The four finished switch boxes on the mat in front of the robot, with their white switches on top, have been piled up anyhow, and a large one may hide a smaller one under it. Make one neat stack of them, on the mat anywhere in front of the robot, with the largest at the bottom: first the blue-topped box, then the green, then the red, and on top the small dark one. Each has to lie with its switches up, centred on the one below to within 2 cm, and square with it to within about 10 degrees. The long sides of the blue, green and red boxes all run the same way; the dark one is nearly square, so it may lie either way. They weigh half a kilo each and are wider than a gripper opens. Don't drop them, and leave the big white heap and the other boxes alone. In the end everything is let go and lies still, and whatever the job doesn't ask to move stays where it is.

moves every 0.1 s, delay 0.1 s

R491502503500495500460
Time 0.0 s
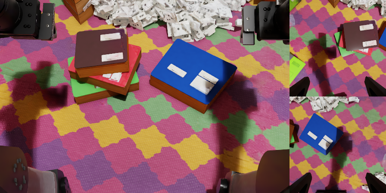C557 R564604350501589545600499498092 L447603354503589546600499495092

R482503505500490499460
R469506509500483499475
R460508512499477499494
R471507509500482499500
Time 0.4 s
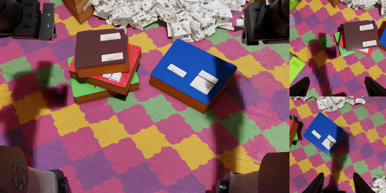C557 R558605351498590544600498509049 L447603354503589546600499495092

R470507510500481499500
R465508511500479500500
R469506509500482500500
R466508510500481500500
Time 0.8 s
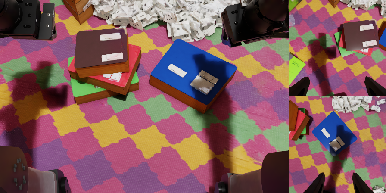C557 R548607354491590543596497528048 L447603354503589546600499495092

R464508511500479500500
R469507509500482501500
R467508510500480501500
R463507510501478501500
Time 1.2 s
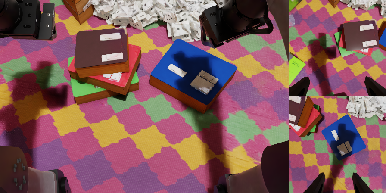C557 R539609357484591539590496544048 L447603354503589546600499495092

R467505508501481501500
R464505509500480501500
R462505511501478501500
R468501509502482501500
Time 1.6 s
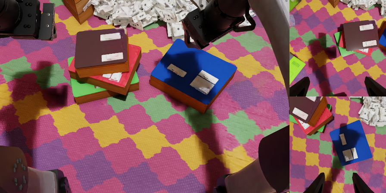C557 R529613359478592534580497560048 L447603354503589546600499495092

R465499511503480501500
R462497511503478502500
R467496510503481502500
R463500510502479502500
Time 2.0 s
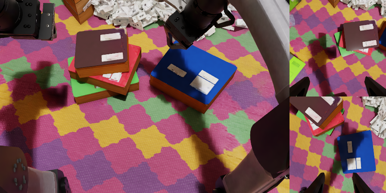C557 R519616362473592528567496574048 L447603354503589546600499495092

R461501509502477502500
R466498508502481502500
R463501507502479502500
R461502508501478502500
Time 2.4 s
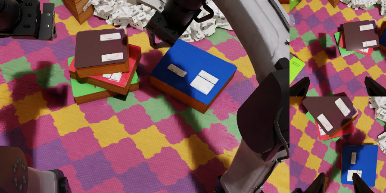C557 R510619364469592523552496585048 L447603354503589546600499495092

R466500506501481503500
R464504505500479502500
R462506504500477502500
R467502503500481502500
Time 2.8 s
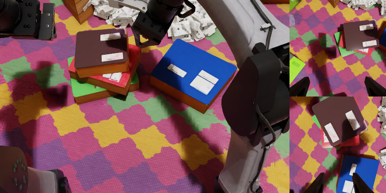C557 R500621368466592518536495593048 L447603354503589546600499495092

R465507500498479501500
R464510499497477500500
R469508498497480501500
R469515495496480500500
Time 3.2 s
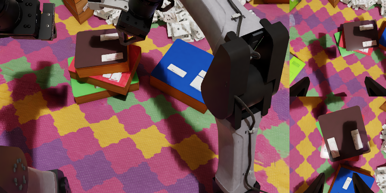C557 R489624372463592513517493598048 L447603354503589546600499495092

R472517493496481500500
R471515496496481501500
R477511493496485501500
R486513491496489501500
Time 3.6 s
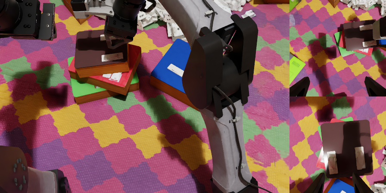C557 R481630374462592507501493600048 L447603354503589546600499495092

R492513488496492501500
R493515489495494501500
R493515489496495501500
R492510492497496502500
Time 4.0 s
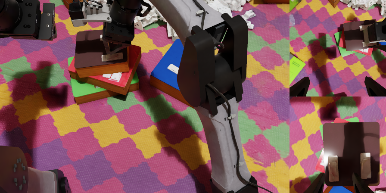C557 R480634374463593503495495600048 L447603354503589546600499495092

R492510492498496502500
R492507492498496503500
R492507492498496503500
R492504492498496503500
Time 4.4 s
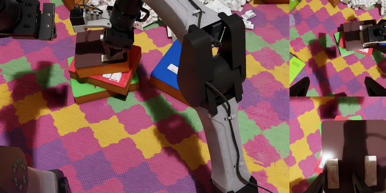C557 R479639374464593501494496600048 L447603354503589546600499495092

R492500492499496503500
R493499491498496503500
R493498490498497502500
R493497490498497502500
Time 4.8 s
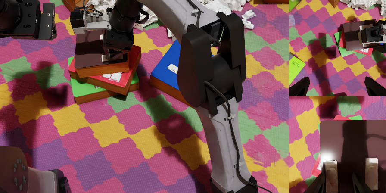C557 R479640374463593502494496600048 L447603354503589546600499495092

R494497490498497502500
R495497490498497502500
R496498491498498502500
R498497493
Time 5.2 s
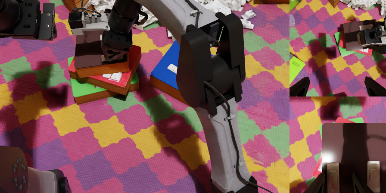C557 R478641373463593500492497600048 L447603354503589546600499495092

R499496496
R500494498
R500494499
R501494499
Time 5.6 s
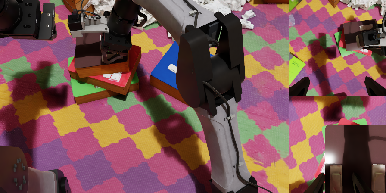C557 R477641372462592498491498600048 L447603354503589546600499495092

R501495499
R500496500
hold
hold
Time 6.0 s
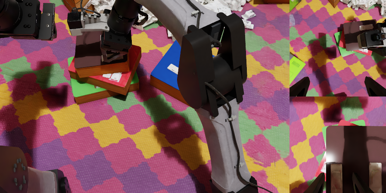C557 R477639372461592500491497600048 L447603354503589546600499495092

hold
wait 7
R500505500499500500488
R500508499499500500488
R500511498498500500494
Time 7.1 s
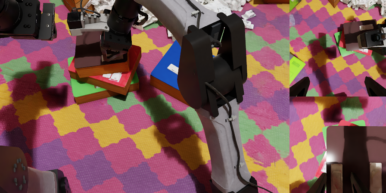C557 R477640371461592499491497600039 L447603354503589546600499495092

R499510500
R497507501
R497508501
R498509501
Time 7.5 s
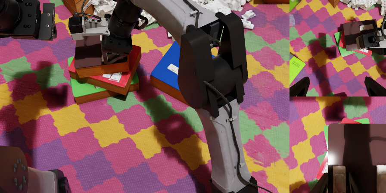C557 R477642370461592498491499600036 L447603354503589546600499495092

R498508501
R498508501
R499508500
R500508500
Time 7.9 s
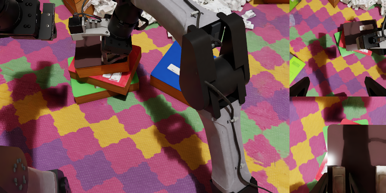C557 R477642371460592499491497600036 L447603354503589546600499495092

R500508500
R500508500
R501508500
R501507499
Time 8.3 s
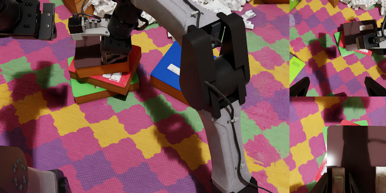C557 R477642371460592499491497600036 L447603354503589546600499495092

R501507499
R501507499
R501507499
R501507499
R501507499
R501507499498500498464
R502507499498500498464
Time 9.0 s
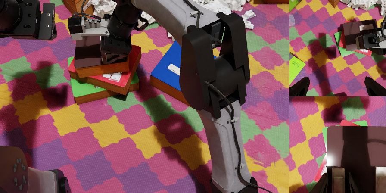C557 R476642371459591499491496600029 L447603354503589546600499495092

R502507499498500498480
R502507500498500498480
R502506500498500498480
R501499500
R500492499
R500484499
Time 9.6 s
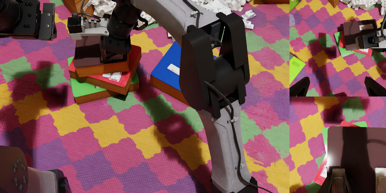C557 R476642371459591499491497599021 L447603354503589546600499495092

R499478498
R500479497
R500480497
R500481497
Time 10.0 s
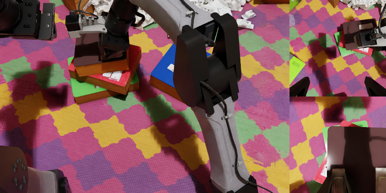C557 R476642372462592497490499600021 L447603354503589546600499495092

R500481497
R500481497
R500481497
R500482497
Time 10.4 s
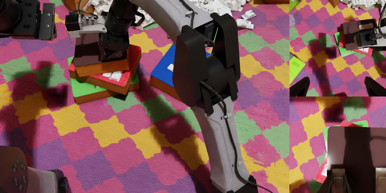C557 R476641371463593496490500600021 L447603354503589546600499495092

R499484500503501503490
R497486503504501504490
R497486504504501504490
R497487504504500504490
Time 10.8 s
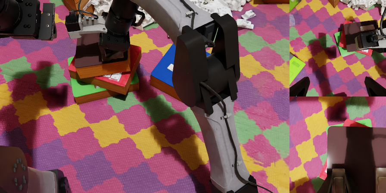C557 R477641370464593494490502600021 L447603354503589546600499495092

R497487504504500504490
R497487504504500504490
R497488504504500504490
R498488503504500503490
R498488502503500503490
R498489502503500503490
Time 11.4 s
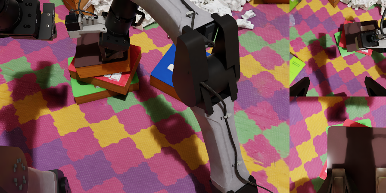C557 R477640370464593495491502600021 L447603354503589546600499495092

R498491503503500503490
R498495502502499502490
R498498503
R498501503
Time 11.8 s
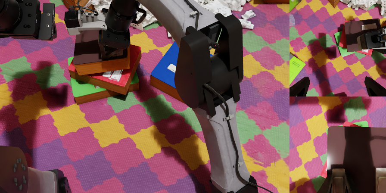C557 R477637370462593497491500600021 L447603354503589546600499495092

R498502503
R499503502
R499503502
R499503502
R499503502
R499503502
R499503501
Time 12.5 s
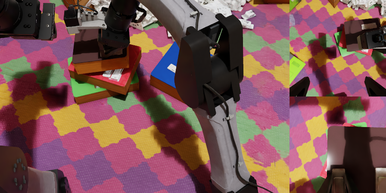C557 R476637370461592497491499600021 L447603354503589546600499495092

R499503501
R500503501
R500503501
R500503500
R500503500
R500504500
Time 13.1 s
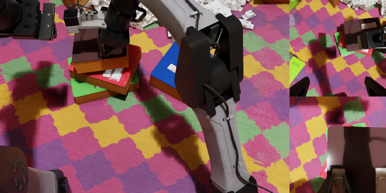C557 R476636370461592498491499600021 L447603354503589546600499495092

R500503500
R506491500499503500490
R512478499500505500490
R523472497499510500490
R536471494498515500490
R547471490497519499490
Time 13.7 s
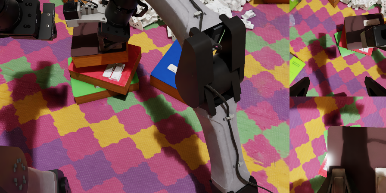C557 R477632372459591501493496600021 L447603354503589546600499495092

R553471486498521499490
R554475484499522499490
R549483485499521499490
R548492490499522499490
